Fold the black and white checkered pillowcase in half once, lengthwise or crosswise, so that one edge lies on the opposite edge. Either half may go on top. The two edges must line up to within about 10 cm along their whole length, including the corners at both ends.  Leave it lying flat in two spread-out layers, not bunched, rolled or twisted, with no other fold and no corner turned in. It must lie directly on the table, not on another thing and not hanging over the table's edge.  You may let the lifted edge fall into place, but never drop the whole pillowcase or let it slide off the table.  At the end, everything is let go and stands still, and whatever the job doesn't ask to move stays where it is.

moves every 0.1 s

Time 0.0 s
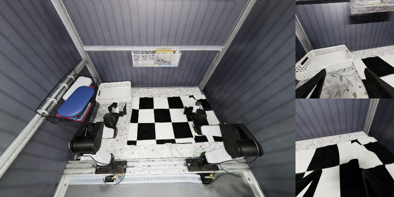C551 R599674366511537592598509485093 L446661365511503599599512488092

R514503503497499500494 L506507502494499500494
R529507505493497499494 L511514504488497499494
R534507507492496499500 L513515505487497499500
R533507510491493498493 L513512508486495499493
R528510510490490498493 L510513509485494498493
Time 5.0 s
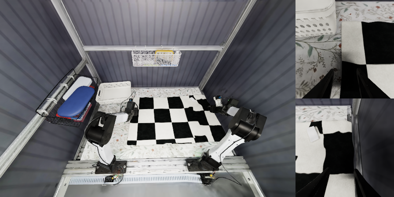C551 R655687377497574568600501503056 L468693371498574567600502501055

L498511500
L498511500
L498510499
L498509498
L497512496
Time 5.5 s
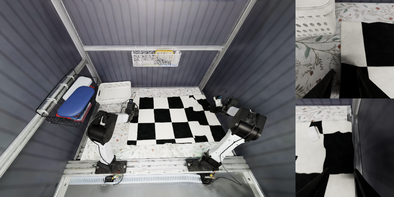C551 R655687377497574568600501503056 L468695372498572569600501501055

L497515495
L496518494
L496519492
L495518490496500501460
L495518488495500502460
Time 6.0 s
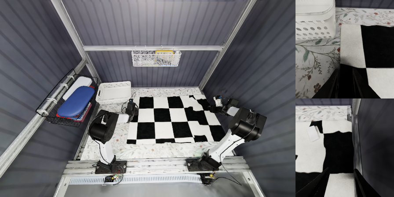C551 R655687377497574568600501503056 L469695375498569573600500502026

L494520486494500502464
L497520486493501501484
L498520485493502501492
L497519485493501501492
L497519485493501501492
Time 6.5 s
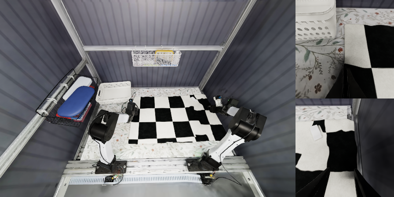C551 R655687377497574568600501503056 L468695375498568573600501502009

L497519485493501501492
L497519485493501501492
L497519485493501501492
L497518486493501501492
L497518486493501501492
L497518487493501501492
L497517487493501501492
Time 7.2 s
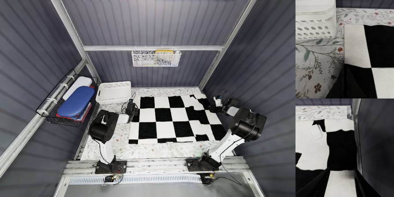C551 R655687377497574568600501503056 L468695375498568573600501502009

L497517487493501501492
R502501501 L494514487493501501492
R503503501 L490511487493501501492
R504503501 L489508486493501501492
R504503501 L488506486493501501492
R504502501 L487505486493501502492
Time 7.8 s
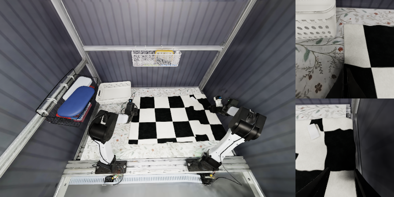C551 R656688377498574567600501502056 L468695374500568573600499501009

R503501501 L486503487493501502492
R502501501 L485501488494501503492
R502501502 L485499488494500503492
R502501502 L487499490495500503492
L490500491495500502492
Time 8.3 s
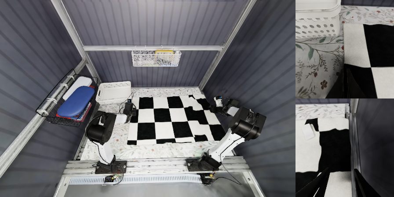C551 R657689377498574567600501502056 L465695373500570571600499501009

L492500492496500502492
L492500492496500502492
L492500492496500502493
L492500493496500502492
L492500493496500502492
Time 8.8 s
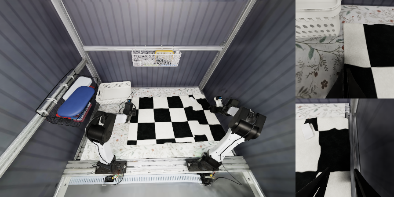C551 R657689377498574567600501502056 L465695373500570571600500501009

L492500493496500502492
L492500493496500502492
L493500493497500502492
L494500493497500502492
L496501495
L498501496
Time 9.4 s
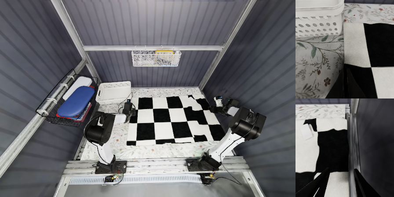C551 R657689377498574568600501503056 L464695372499572570600500501009

L498501497
L498500497
L498500497
L498500497
L498500497
L498500497
L498501497
L499501498
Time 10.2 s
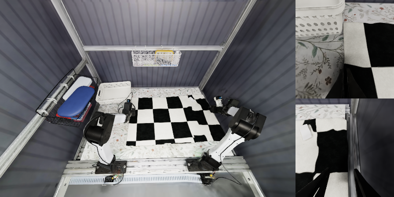C551 R657689377498574568600501503056 L463695371498572569600501501009

hold
hold
R500507504
R500514507
R500516508
R499516506
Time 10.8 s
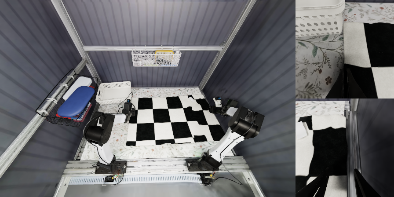C551 R658693378497574567600501503056 L463695371498572569600501501009

R499511505
R500507505
R499505503
R497509501
R496511500
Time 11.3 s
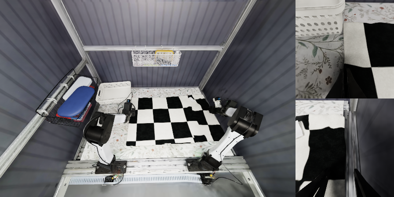C551 R659695380498572569600500503056 L463695371498572569600501501009

R496514499
R495517498
R495517497497501501460
R494516495496501502460
R494517494495501502465
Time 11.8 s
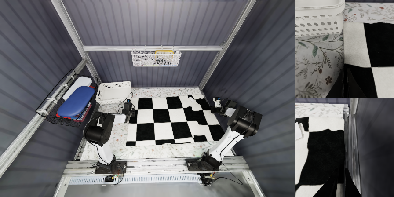C551 R659695381498570571600499504013 L463695371498572569600501501009

R494516493495501502484
R494516492494501502493
R494516492494501502493
R494516493495501502493
R494516492495501502493
R494516492495501502493
R494515493495501502493
R493516493494501502493
R493516493494501502493
R494515492495501502493
R494516492495502502493
R494516492494501502493
R493515493495501502493
R494516492495502502493
R494516492494502502493
R494516492494501502493
R494516492494501502493
R494515492495502502493
R494515493495502502493
R494516492494501502493
R494515492495501502493
R494516492494502502493
R494516493494502502493
R494515492495502502493
R494516492495502502493
R494516492494501502493
R494516492494502502493
R494515492495502502493
R494515492495502502493
R496499495487501501509 L497491501492500500509
R498482497479500499500 L493481501484501499500
R498463499481501499500 L491461506487501499500
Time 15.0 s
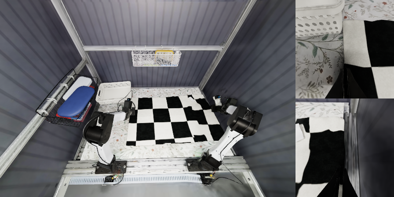C551 R659690384496575566600500505009 L463693371498579561600502501009

R497450497488502498500 L489446508494501499500
R498446492495503499500 L492429515505501500500
R500435493501504498500 L494414525514502500500
R502442498504504496500 L496427526516502500500
R502435505508504496500 L496422533520501500500
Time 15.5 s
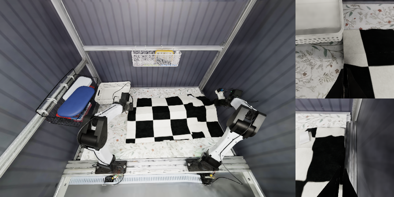C551 R657674385496578563600501506009 L461678372500583556600501499010

R501431510511504497500 L495417536522501500500
R501444510509503498500 L495426535521501500500
R500434514512503497500 L494415538524501500500
R500448509509503497500 L494430530521500500500
R499438512512503497500 L494419535523500500500
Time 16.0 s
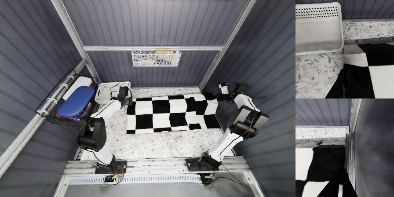C551 R657660389496572569600502504009 L461665378500578563600501498010

R500448508510503497500 L495430529520500500500
R499435514513503497500 L494416536524500500500
R499445510510503496500 L495429530522500500500
R498434516513503497500 L494418536524499500500
R499449510510503497500 L494431530521499500500
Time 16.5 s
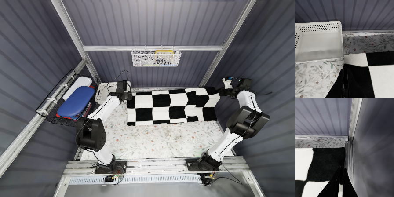C551 R657645394497564577600501504009 L460651384501571570600501497010

R498441517512503498500 L494420537524499500500
R497437522514503499500 L494416541526499501500
R498448519511503499500 L494428536523499501500
R498450521511503500500 L493422538524499501500
R497454524510503502500 L493417539525499501500
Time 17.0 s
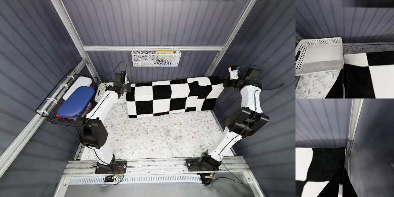C551 R657624402498551586600497503009 L460635394501561579600501497010

R499468520507503502500 L494426535523499501500
R499481511504503501500 L494440524520499501500
R499495501501503502500 L494456513515499501500
R499499500500503502500 L495460512514499501500
R500498501500503501500 L496459512515499500500
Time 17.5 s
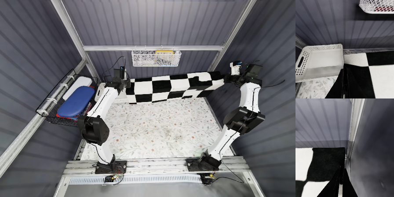C551 R656618406498546589600498504009 L460629398501557582600502498010

R500498501500503501500 L496458513515499500500
R500498501500503501500 L496457513516499500500
R500497501500503500500 L496457513516500500500
R501497501501503500500 L497456514516500500500
R501496501501503500500 L497456514516500500500
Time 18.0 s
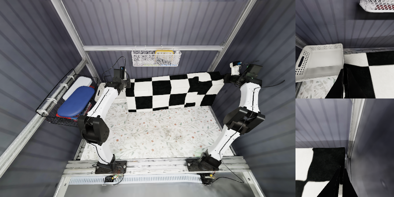C551 R656618405497547588600499504009 L460629398500558582600503498010

R501496501501503500500 L497456514516500500500
R500496502501503500500 L497456513516499499500
R501496502501503500500 L497456513516499499500
R501496501501503500500 L497456513516499499500
R501496501501503500500 L497456513516499499500
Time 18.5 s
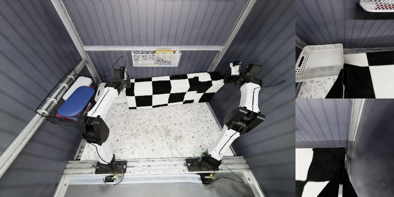C551 R656618405497547588600499503009 L460629398500557582600503498010

R501496502501503500500 L497456513516500499500
R501496502501503500500 L497459513515500499500
R501496502501503499500 L498466511514500499500
R501496502501503499500 L498470510512499499500
R501496502501503499500 L498472510512499499500
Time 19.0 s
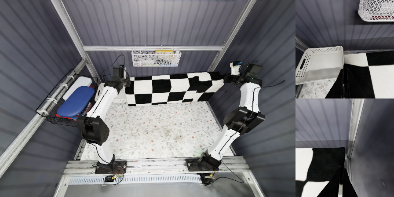C551 R656618405497547588600500503009 L459625399500554584600503498010

R501496501501503499500 L498472510512499499500
R501496501501503499500 L498472510512499499500
R502496501501503499500 L498473510512499499500
R501496501501503499500 L498473509511499499500
R501496501501503499500 L498473509511499499500
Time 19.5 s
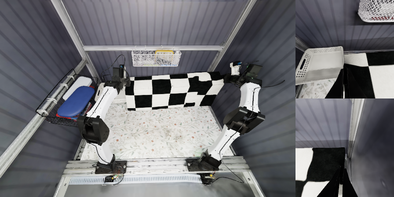C551 R656618405497547588600500503009 L459625399500554584600503498010

R501496501501503499500 L498473509511499499500
R502496501501503499500 L498473509511499499500
R502496501501503499500 L498473509511499499500
R502496501501503499500 L498475509511499499500
R502496501501502499500 L498479507509499499500
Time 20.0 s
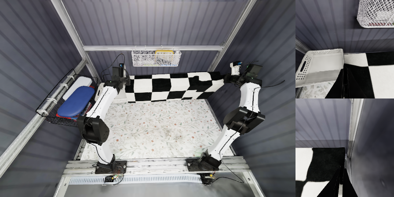C551 R656619405498547588600500502009 L459622400500550586600503498010

R501496501 L498484505507499499500
R501496501 L498486503506499499500
R501496501 L498487503505499499500
R501496501 L498488503505499499500
R501496501 L498488503505499499500
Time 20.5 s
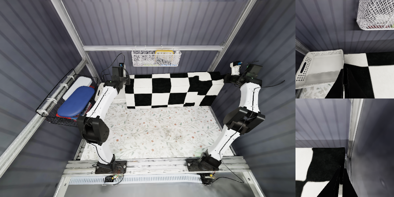C551 R656619405498547588600500502009 L459621400500549587600503498010

R501496501 L498488503505499499500
R501496501 L498489503505499499500
R500496501 L498489502504499499500
R500496501 L498489502504499499500
R500496501 L498489502504499499500
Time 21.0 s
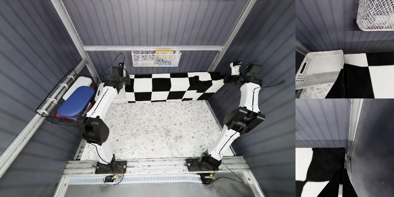C551 R656619405498547588600500502009 L459621401500549587600503498010

R500496501 L498490502504499499500
R500496501 L498490502504499499500
R500496501 L498490502504499499500
R500496501 L498490502504499499500
R501497500 L498490502504499499500
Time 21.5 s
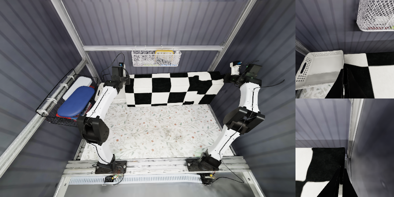C551 R656618406499547588600500502009 L459620401500548588600503498010

R501497500 L499491502504499499500
R501497499 L499492501503499499500
R501498499 L498494500
R500498499 L498496500
R500498499 L498495499
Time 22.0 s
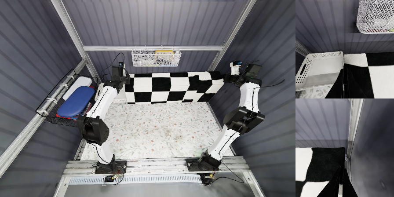C551 R656618406499547588600500502009 L459620401500547588600503498010

R501498499 L499496499
R501498499 L499496499
R500498499 L499496499
R500498499 L498496499
R500498499 L499496499
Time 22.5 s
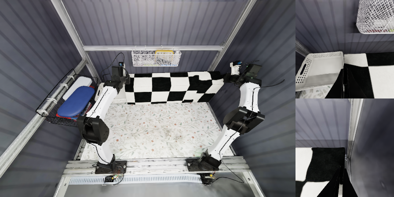C551 R656618406499547588600500501009 L459619401500546589600503498010

L499496499
R500498499 L498496499
R500498499 L498497499
R500498499 L499496499
R500498499 L498497499
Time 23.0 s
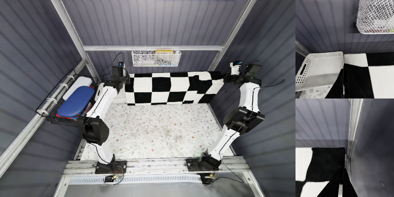C551 R656618406499547588600499501009 L459619401500546589600503498010

R500498499 L498497499
L499497499
R500498499 L499497499
L498497499
L499497499
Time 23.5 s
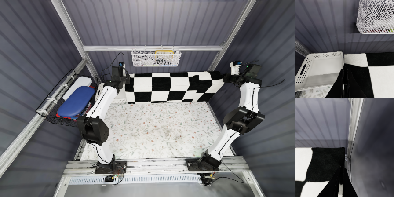C551 R656618406499547588600499501009 L459619401500546589600503498010

L498497499
L498497499
L498497499
L499497499
L499497499
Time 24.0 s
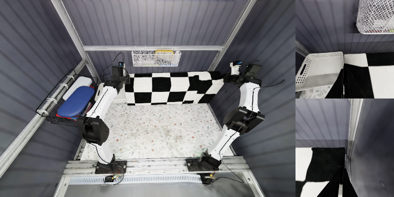C551 R656618406499547588600499501009 L459619401500546589600503498010

L499497499
L499497499
L499497499
L499497499
L499497499
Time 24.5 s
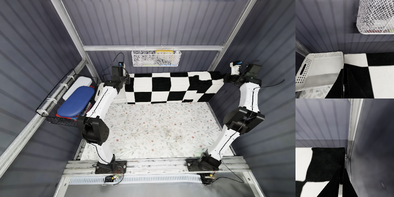C551 R656618406499547588600499501009 L459619401500546589600503498010

L499497499
R500513492498500500500 L499511492498500500500
R500526486495500499500 L499524485495500500500
R499537480493500499500 L500538479492500500500
R501523487496500499500 L501529484494500499500
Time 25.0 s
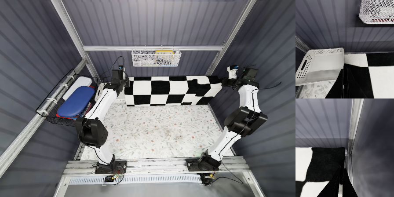C551 R655627402499553585600500501009 L458626397499551586600504499009

R503519482497500498500 L504526481495501499500
R504519476496500498500 L504525475495501498500
R503528468494500499500 L504529468493501498500
R503524462494500499500 L504522462494501498500
R503517459495500499500 L504517459495502499500
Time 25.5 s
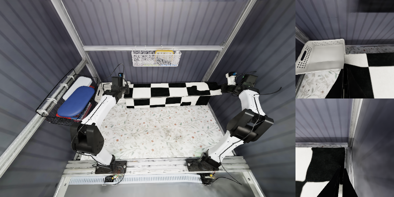C551 R654635391500559581600500501009 L457635386499557582600503499009

R502510456497500499500 L502512455496501499500
R502504469 L503506469497501499500
R501505468498499500500 L502508468496501499500
R500509466497499500500 L501515464494501500500
R499516457495499502500 L500522453491501500500
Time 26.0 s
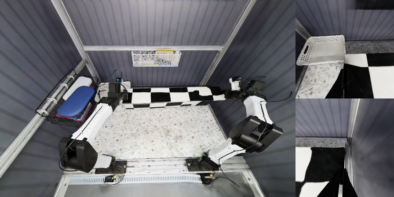C551 R653635377501560580600497500009 L457634373500557582600502498009

R499514467495499502500 L500518464492500500500
R499512466495499502500 L500518464492500500500
R498514463495499502500 L499523460491500501500
R497518453494499503500 L498529451489500502500
R497515464495499503500 L498523462490500502500
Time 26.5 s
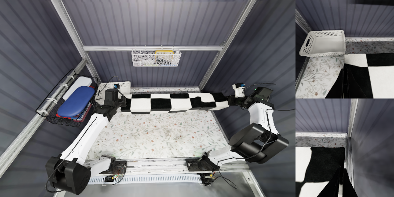C551 R653636362502562578600496500009 L456635358502558581600500498009

R496521469495499503500 L497528466490500502500
R495530470495499503500 L496539466489500502500
R495539465494499504500 L496550461487500503500
R496542472495498503500 L496553467489500502500
R497543482497498502500 L497554477491500502500
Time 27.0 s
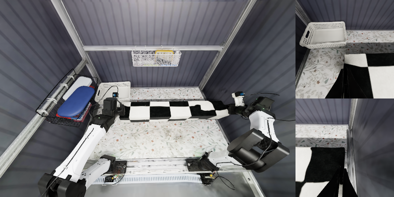C551 R651646350501567574600498500009 L454645347501563578600500498009

R498547488 L497558483492500502500
R499544483498499501500 L498552480493500501500
R499537477 L499544474495501500500
R499530473500499500500 L499535471
R499527469500499499500 L499534467497501500500
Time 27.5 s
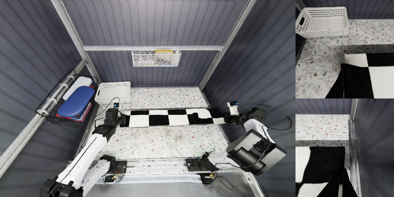C551 R650662342500569572600499501009 L453661337501566575600501498009

R500529465498499500500 L500537463494501501500
R500532463497499500500 L500540460492501501500
R499538467497499501500 L499547464491500502500
R498544473497498501500 L497556467490499503500
R497543480498497501500 L496559471489499503500
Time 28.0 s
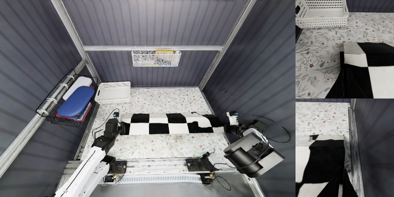C551 R650674329502572569600497500009 L453673326502568574600499497009

R498532488 L497545479492499503500
R498529491 L497534485495499502500
R499525493 L498529488496499502500
R499526493501499502500 L497531487495499503500
R499524494 L497529487495499503500
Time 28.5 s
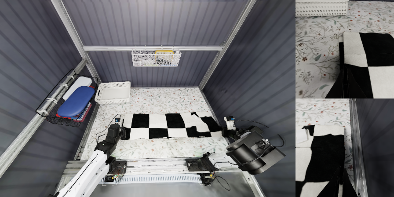C551 R650683325502573568600497501009 L453683322502569572600499497009

R498520495 L497526488495499503500
R498517495 L497524489495499503500
R498516496501498503500 L496523489495499503500
R497516496500498503500 L496523488495499503500
R496516496500498503500 L495524488494499504500
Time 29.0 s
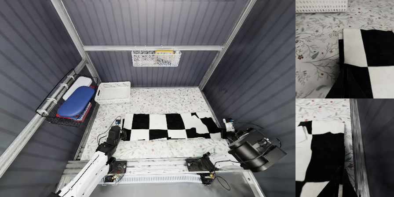C551 R650687324501574568600497501009 L454686320503569572600498497009

R496516495 L496523487494499504500
R496514496 L495520489494499504500
R496511497 L495518489494499504500
R495509498501499503500 L495518490494499504500
R495509498501499503500 L495517490494499504500
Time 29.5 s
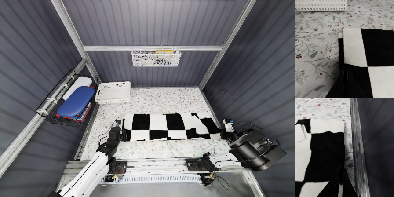C551 R651689323502574568600497501009 L454687320503569572600498497009

R495509498501499503500 L495518489494499504500
R495508498501499503500 L495517490494499504500
R495508498501499503500 L495517489494499504500
R495508498501499503500 L494517489493499504500
R495508498500499504500 L494517489494499504500
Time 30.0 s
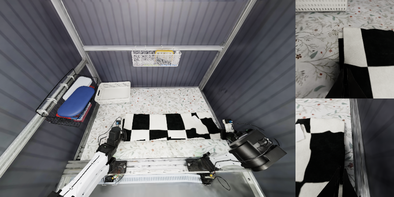C551 R651689323502573568600496501009 L454687320503569573600498497009

R495507498500499504500 L494518489493499504500
R495507497500499504500 L495518489493499504500
R495507498500499504500 L495518489493499504500
R495507498500499504500 L495517489493499504500
R495507498500499504500 L495516489494499504500
R495507498500499504500 L495516489494499504500
R495507497500499504500 L495517489493499504500
R495507498501499503500 L494518489493499504500
R495505499501498503500 L495518489493499504500
R495504499 L495517489493499504500
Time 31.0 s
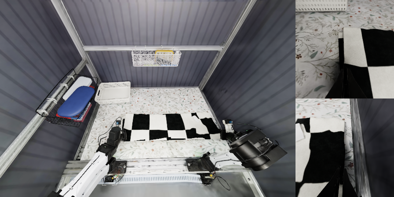C551 R651690323502573568600497501009 L454687320503569573600498497009

R495504499 L495517489494499504500
R495503499 L495516489494499504500
R495503499 L495517489493499504500
R495503499 L494518489493499504500
R495504499 L494517489493499504500
R495504499 L495517489494499504500
R495503499 L495517489493499504500
R495502500 L495517489493499504500
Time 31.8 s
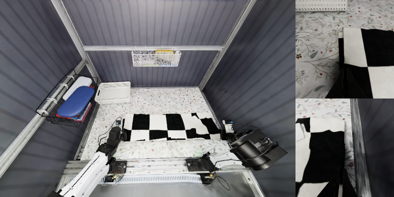C551 R651690323501573568600498501009 L454687320503569573600498497009

R495502500 L495517489493499504500
R496502500500499502533 L495517489494499504532
R496502500500499502533 L495517489494499504532
R495503499500500503518 L497517489493500503518
R494503499499500504500 L499518489493501502500
